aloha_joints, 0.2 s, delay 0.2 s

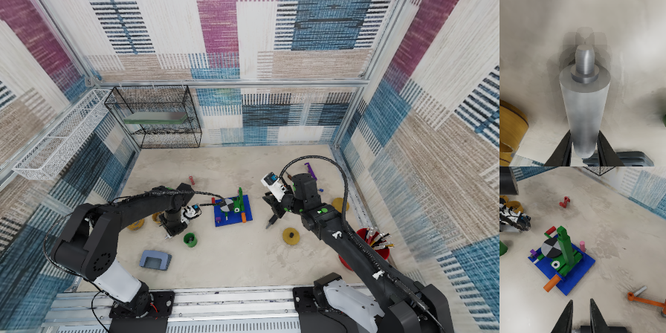R joints 19 65 43 -15 -25 -17, 299 -124 184, 54 64 -55, 76 -65 -1, 15. L joints -20 99 57 -57 -13 24, 241 255 21, -9 28 -96, -72 -68 -13, 23. Camera -45 -60 794, 62 -1 -78, -3 -100 -1
[-0.355, 1.732, 0.994, -1.002, -0.235, 0.422, 0.26, 0.329, 1.129, 0.754, -0.262, -0.437, -0.298, 0.17]

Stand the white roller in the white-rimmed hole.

[-0.378, 1.624, 1.076, -1.132, -0.200, 0.374, 0.00, 0.329, 1.129, 0.754, -0.262, -0.437, -0.298, 0.18]
